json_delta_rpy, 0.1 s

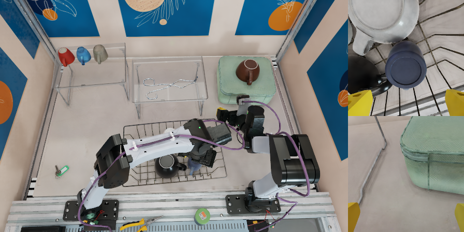R 381 -265 82, 87 25 -42, 19 -97 -17, 93. L 156 -95 115, 11 -6 -99, -38 -92 1, 72. Camera -144 2 964, 49 -2 -87, -4 -100 0

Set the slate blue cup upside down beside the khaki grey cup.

{"left": {"grip": 0.78}}
